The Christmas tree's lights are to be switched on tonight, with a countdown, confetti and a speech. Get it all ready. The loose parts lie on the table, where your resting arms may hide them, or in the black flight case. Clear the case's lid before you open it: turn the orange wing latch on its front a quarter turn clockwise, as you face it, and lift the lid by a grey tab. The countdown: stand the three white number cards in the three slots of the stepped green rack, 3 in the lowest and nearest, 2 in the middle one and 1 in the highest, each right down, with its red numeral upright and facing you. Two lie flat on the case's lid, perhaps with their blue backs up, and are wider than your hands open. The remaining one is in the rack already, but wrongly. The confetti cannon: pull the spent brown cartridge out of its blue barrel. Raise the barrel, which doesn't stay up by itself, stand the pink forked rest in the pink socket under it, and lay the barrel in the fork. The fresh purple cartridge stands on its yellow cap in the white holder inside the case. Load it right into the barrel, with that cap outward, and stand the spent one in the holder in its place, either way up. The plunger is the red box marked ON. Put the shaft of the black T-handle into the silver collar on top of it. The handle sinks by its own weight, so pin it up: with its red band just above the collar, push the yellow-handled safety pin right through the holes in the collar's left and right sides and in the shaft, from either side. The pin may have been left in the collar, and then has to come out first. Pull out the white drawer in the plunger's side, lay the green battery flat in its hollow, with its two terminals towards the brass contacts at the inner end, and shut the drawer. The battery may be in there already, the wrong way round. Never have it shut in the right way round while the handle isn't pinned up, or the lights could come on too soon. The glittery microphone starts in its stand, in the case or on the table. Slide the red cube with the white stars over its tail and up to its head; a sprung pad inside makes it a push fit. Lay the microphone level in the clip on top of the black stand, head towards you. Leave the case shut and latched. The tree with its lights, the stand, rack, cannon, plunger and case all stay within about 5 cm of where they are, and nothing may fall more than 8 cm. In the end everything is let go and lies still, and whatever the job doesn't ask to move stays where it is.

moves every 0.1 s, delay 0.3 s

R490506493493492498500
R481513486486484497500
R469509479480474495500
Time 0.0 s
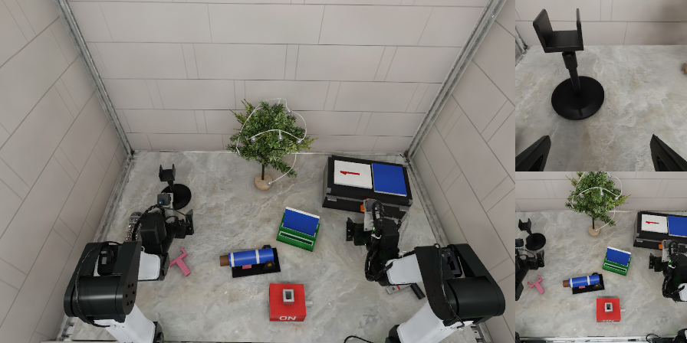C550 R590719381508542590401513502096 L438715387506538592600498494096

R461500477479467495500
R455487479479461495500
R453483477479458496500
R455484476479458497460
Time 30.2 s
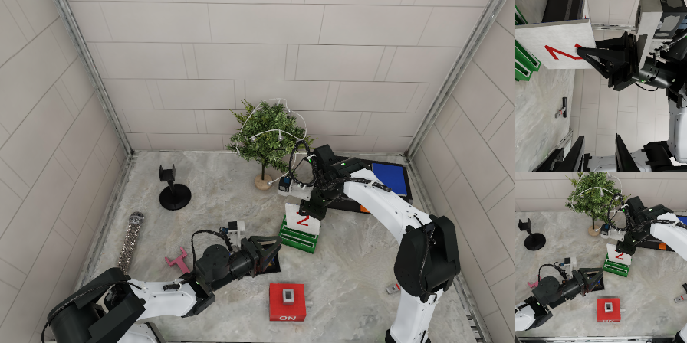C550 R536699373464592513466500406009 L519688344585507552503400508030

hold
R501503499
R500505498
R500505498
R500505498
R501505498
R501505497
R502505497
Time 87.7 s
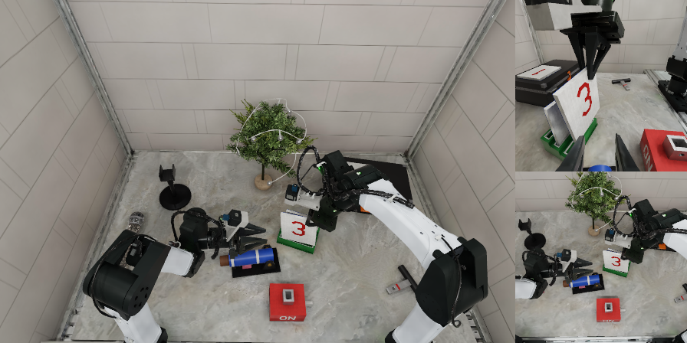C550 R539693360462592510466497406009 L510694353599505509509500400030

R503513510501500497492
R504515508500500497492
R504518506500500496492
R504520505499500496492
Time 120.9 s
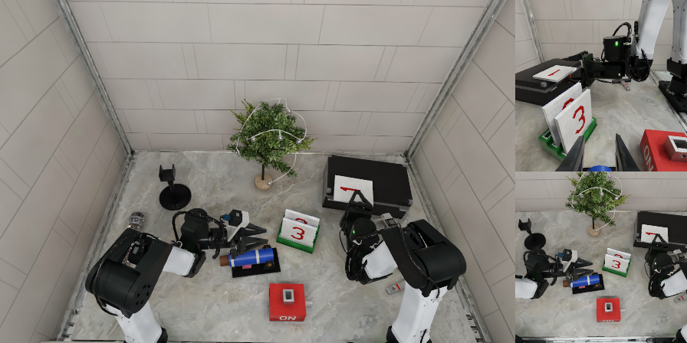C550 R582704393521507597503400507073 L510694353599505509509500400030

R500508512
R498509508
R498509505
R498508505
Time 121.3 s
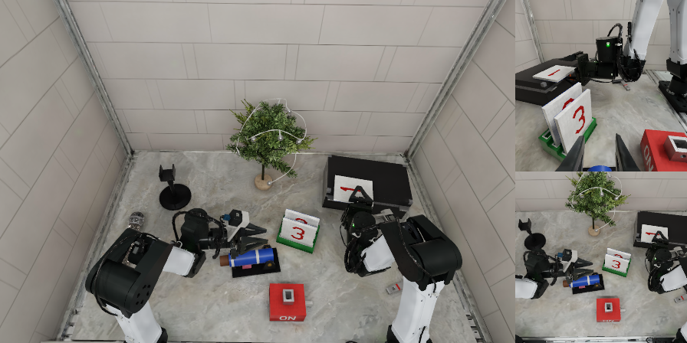C550 R584705397523507597503400507073 L510694353599505509509500400030

R498508505
R498508505
R499507504
R500504503
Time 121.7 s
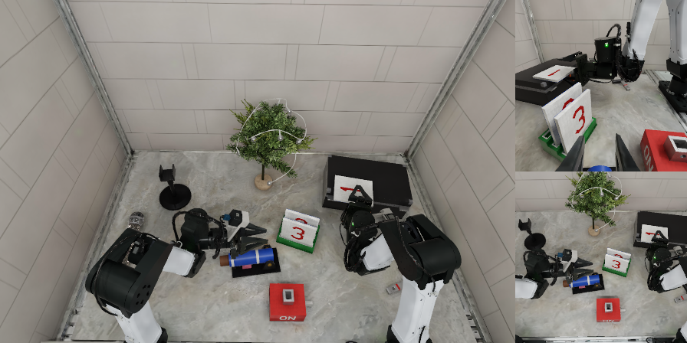C550 R584705397523508597503400508073 L510694353599505509509500400030

hold
hold
hold
hold
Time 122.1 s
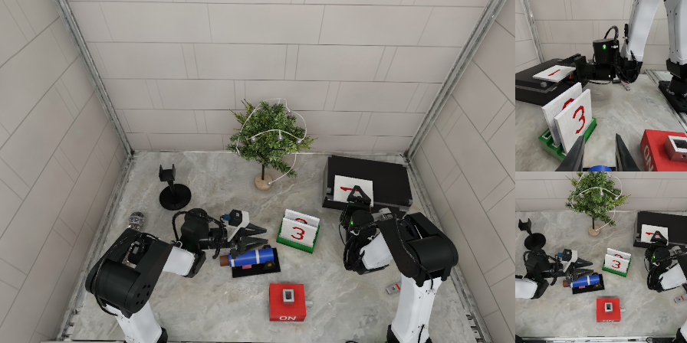C550 R583707398522509597502400509073 L510694353599505509509500400030

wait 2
R500499500501500500460
R500499500501500500460
R500499500501500500460
R500497500501500500466
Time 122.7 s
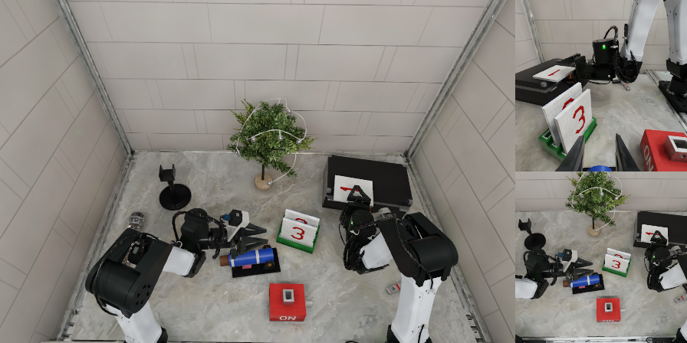C550 R583707398522509597502400509055 L510694353599505509509500400030

R500497500501500500475
R500498500501500500491
R500498500501500500491
R500498500501500500492
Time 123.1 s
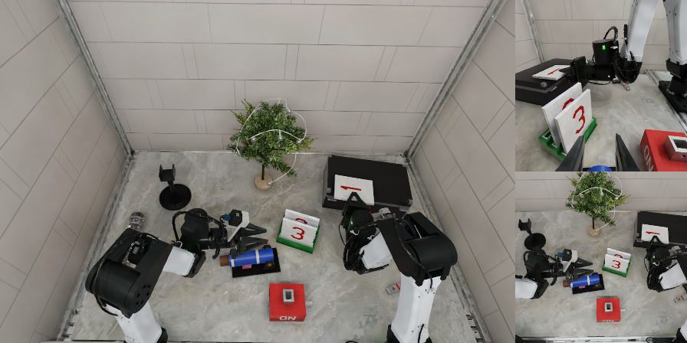C550 R583707398522510597502400509009 L510694353599505509509500400030

R500498500
hold
hold
hold
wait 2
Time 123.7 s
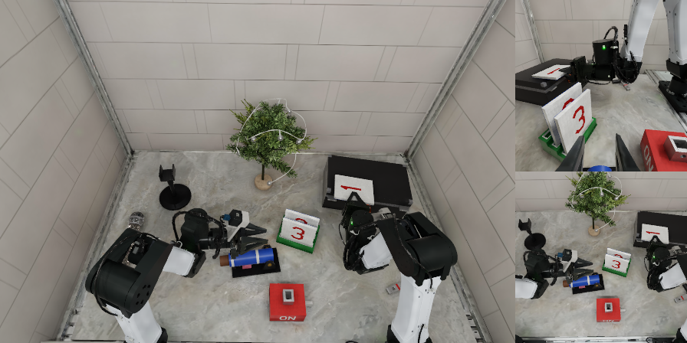C550 R583707398522509597503400509009 L510694353599505509509500400030

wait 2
R500496499498500499492 L499492497504503500509
R500492498496500499492 L498484494508507499509
R498487498494498497492 L495474489514511499505
R495480498494497495492 L492463485519515498500
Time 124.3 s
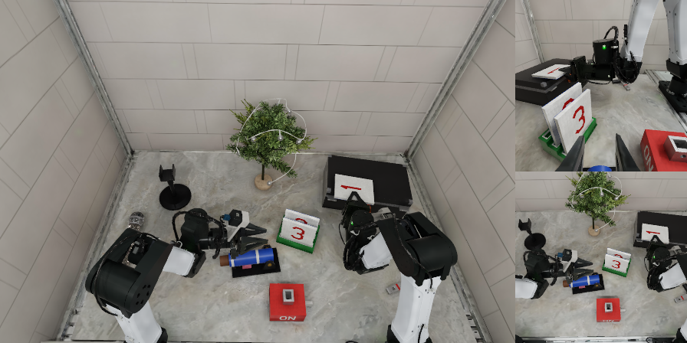C550 R583707398522509597503400508009 L510694353599505509509500400034

R485476492491489486492 L494466485517514498500
R476476487486483478492 L499475485514512498500
R468473479484475471492 L501489488507509499500
R464474472484471466492 L501495492504506500500
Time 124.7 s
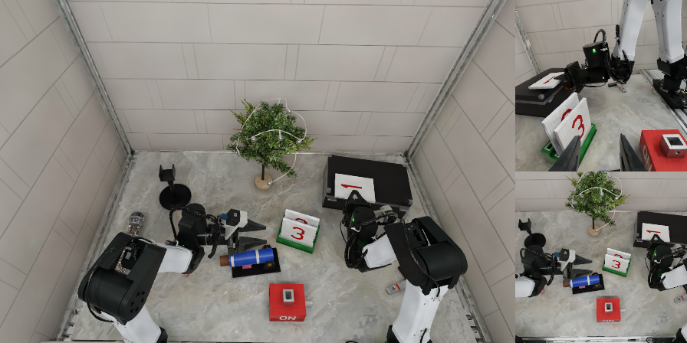C550 R583703397520513597498401513009 L509685351600502500500514401038

R461479465485467463492 L500495495502503500500
R461485461486465461492 L500495497502502500500
R463488458488464461492 L500494498
R465486456491463462492 L500494498
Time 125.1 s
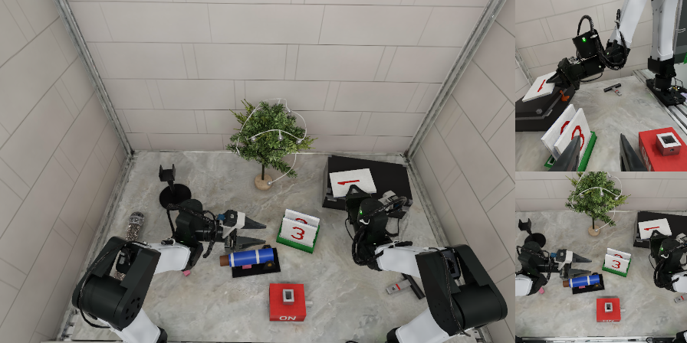C550 R575690391502519598468407519009 L509684348600501495494518402038

R467485453495462463492 L500494498
R469485451498461465492 L500495498
R470486449501460466492 L500498499
R470486449503459468492
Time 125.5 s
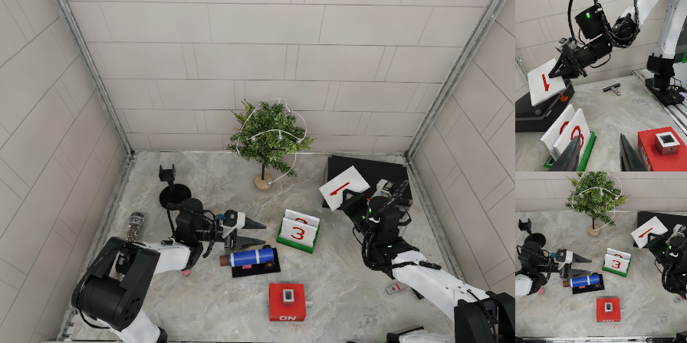C550 R566683380479530593433426509009 L509683348600501494494519402038

R471487449505459470492
R471487449508458472492
R471489450510457474492
R470491450512456476492
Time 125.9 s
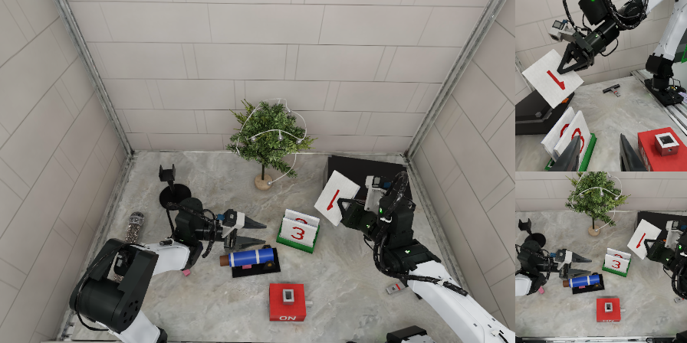C550 R558678368457539582416451479009 L509682348600501493493520402038

R468492453514455479492
R467493454516454481492
R465495458519454484492
R464497463521454486492
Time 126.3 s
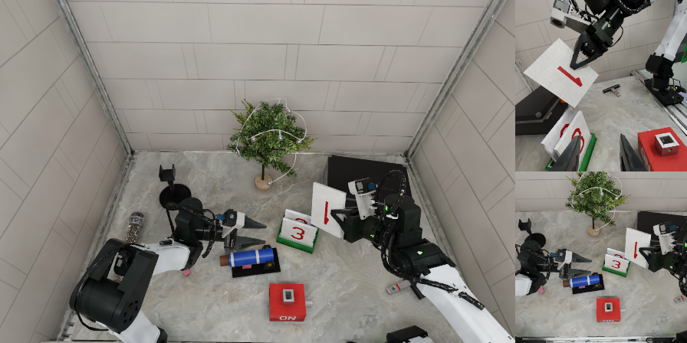C550 R550676357439545565422475443009 L509682348600501493493520402038

R464504470521456488492
R465506474522458490492
R468507479520463493492
R470506483519467496492
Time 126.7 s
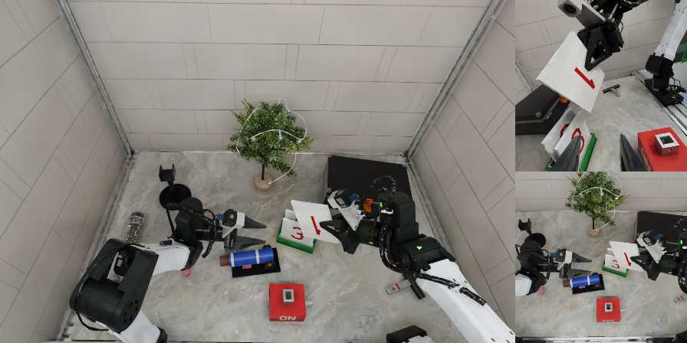C550 R541677349424548543450499413009 L509682348600501493493520402038

R476504487514475498492
R480501490510481500492
R487495491506488502492
R491490492504492503492
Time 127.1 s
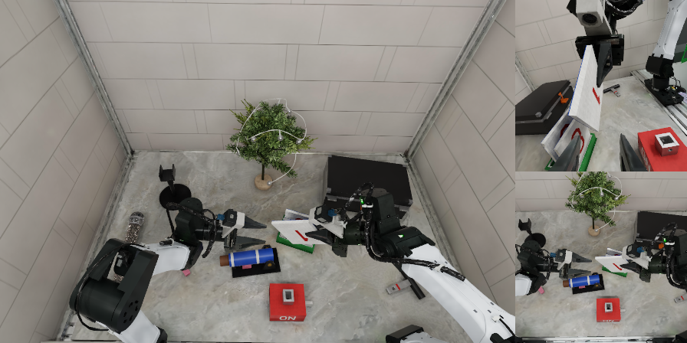C550 R533683346417550525480517403009 L509682348600501493493520402038

R493488492502494503492
R494489491501495503492
R494489491500496503492
R494490491499496503492
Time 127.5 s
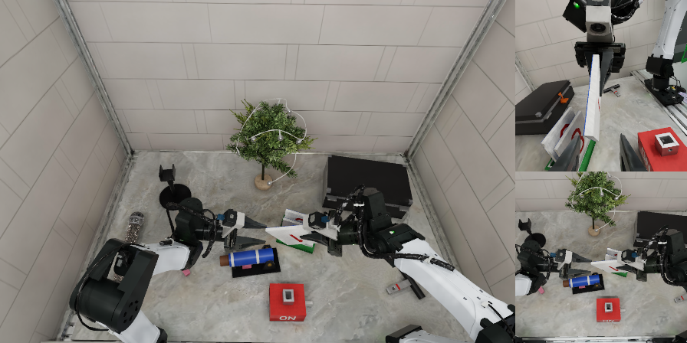C550 R531685346416550522487522403009 L509682348600501493493520402038

R495491492499497502492
R498493494
R500497495
R501500496
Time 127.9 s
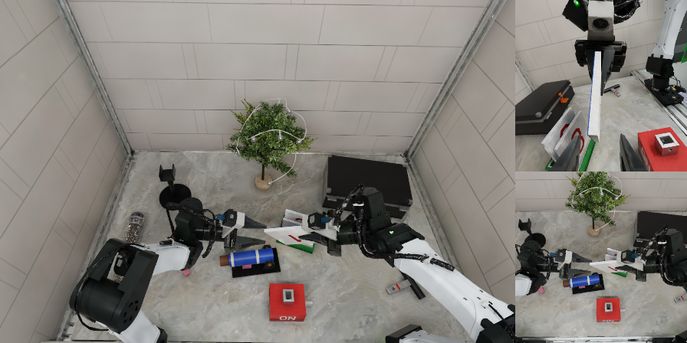C550 R529683345415548520490523403009 L509682348600501493493520402038

R501500497
hold
hold
hold
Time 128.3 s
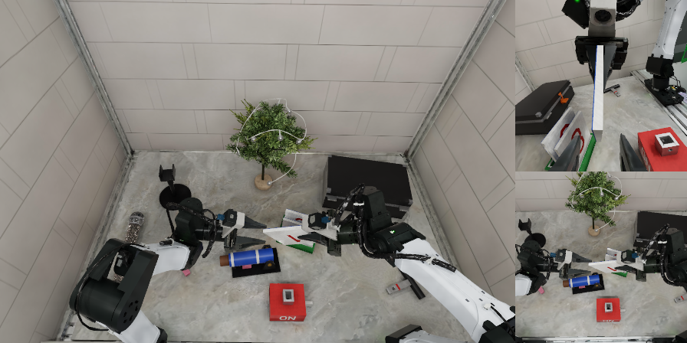C550 R529682344414548519491523403009 L509682348600501493493520402038

hold
hold
hold
L508500501
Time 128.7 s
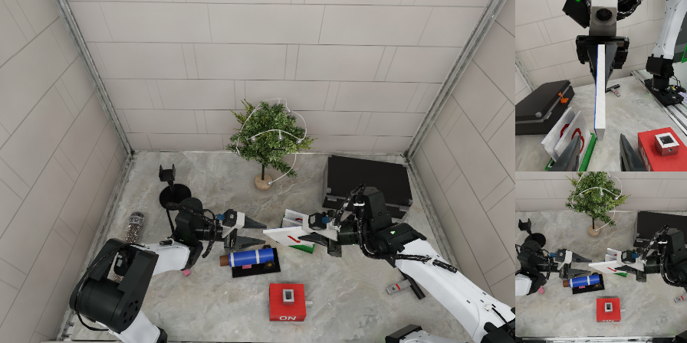C550 R529682344414548519491522403009 L509682348600501493493520402038

L516500502501499499500
L522500501
L523501501500499499500
L519499502
L515499503
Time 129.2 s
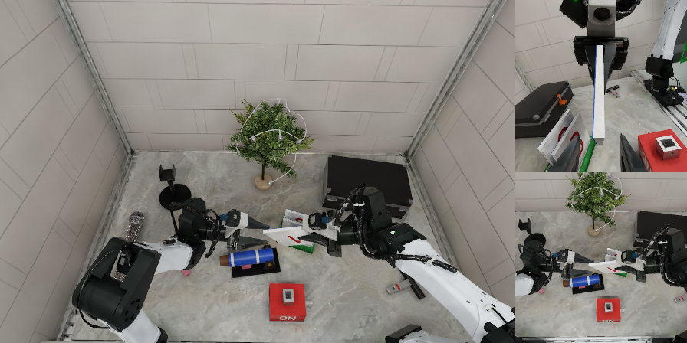C550 R529682344414548519491522403009 L513683347600501491491521403038

L511498502
L510499501499499499500
L507499501
L504499502
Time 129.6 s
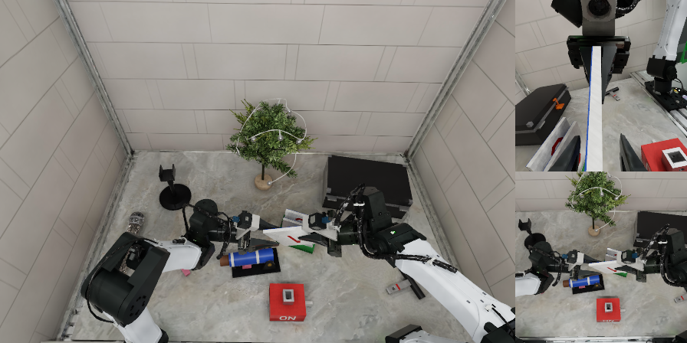C550 R529682344414548519491522403009 L519683346600501491491521403038

L501499502
L500498501
hold
hold
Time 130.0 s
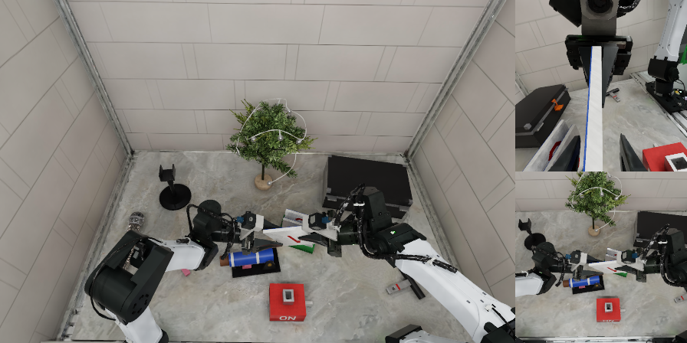C550 R529682344414548519491522403009 L521683346600501491491521403038

hold
hold
hold
L500500500500500500461
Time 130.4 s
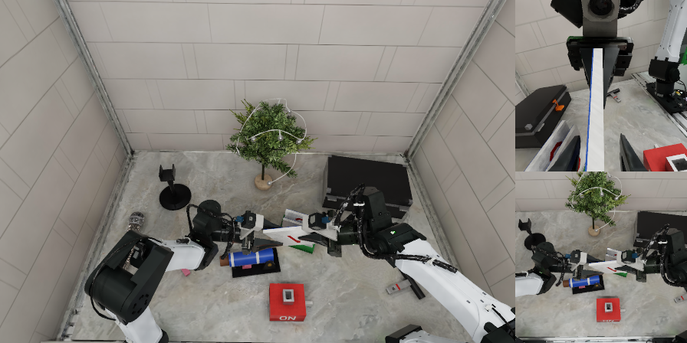C550 R529682344414548519490522403009 L521683347600500492492521402038

L500501500500500501461
L500500499500500500482
L500501499500501501491
L500500499500501501491
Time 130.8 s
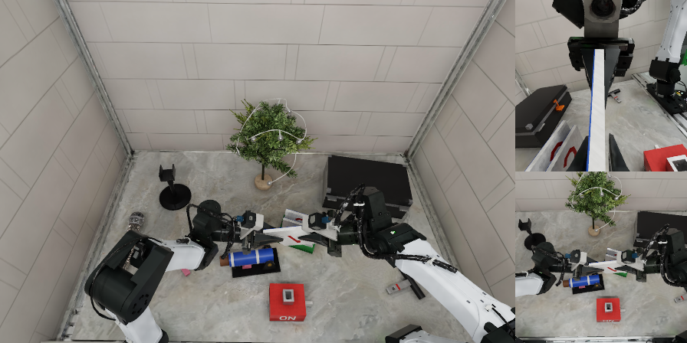C550 R529682344414548519490522403009 L521683347600500492492520402010

L500501499500501501491
R500501499500499500523
R501503497499498500523
R511498493498498500518
R521494489497497500500 L500497499
R528489487497497500500 L500496499
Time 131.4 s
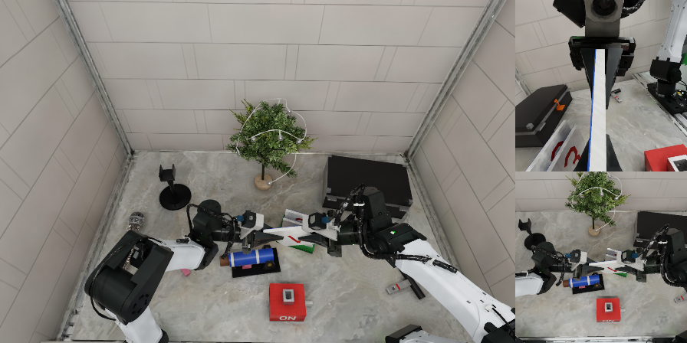C550 R529682344414548519490522403031 L521684347600501492492519402010

R531483487498497500500 L500495499
R526480491499498501500 L500495499
R522480494500499502500 L500495499
R513487493 L500495499
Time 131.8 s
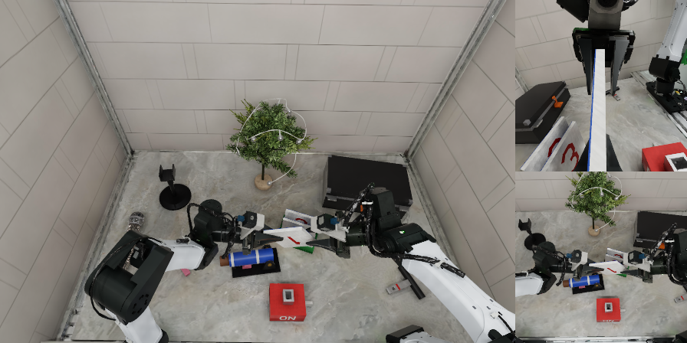C550 R537680342415549520490522403031 L521684347600502492492518402010

R506493493497498502500 L500495499
R501495493497497501500 L500496499
R501495495497498502500 L500497500
R501494496498498502500
